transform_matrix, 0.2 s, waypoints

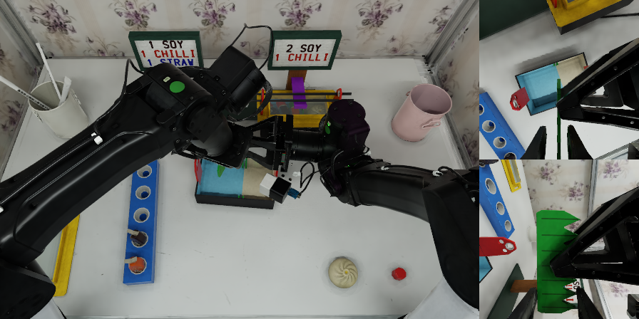R 344 -14 190, 12 99 -3, 7 2 100, 37. L 316 15 201, 30 -18 -94, -40 -91 4, 20. Camera 8 -9 717, 49 0 -87, 0 -100 0
right matrix: -0.991 0.067 0.116 0.344 0.118 0.022 0.993 -0.014 0.064 0.997 -0.030 0.190; gripper: 0.037
left matrix: 0.866 -0.401 0.300 0.316 -0.362 -0.915 -0.177 0.015 0.345 0.045 -0.937 0.201; gripper: 0.020

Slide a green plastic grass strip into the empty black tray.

right matrix: -0.991 0.069 0.115 0.344 0.117 0.020 0.993 -0.014 0.066 0.997 -0.028 0.189; gripper: 0.032
left matrix: 0.864 -0.412 0.289 0.318 -0.371 -0.909 -0.189 0.009 0.340 0.056 -0.939 0.196
